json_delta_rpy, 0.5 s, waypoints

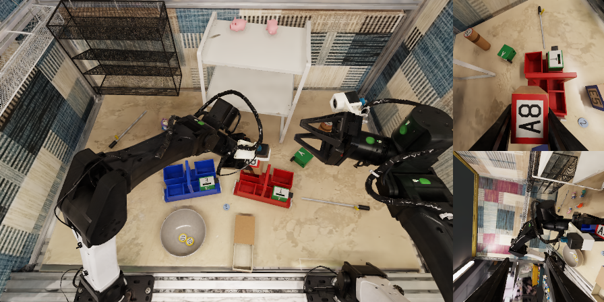R 274 -153 362, 34 94 -3, 12 -8 -99, 57. L 334 -65 129, 1 -67 -74, -95 23 -23, 44. Camera -2 0 744, 52 1 -86, 0 -100 -1

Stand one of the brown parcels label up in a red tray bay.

{"left": {"position": {"x": -5.1, "y": 2.5, "z": -7.4}, "rotation": {"roll": 0.6, "pitch": 0.1, "yaw": 0.2}, "grip": 0.35}}
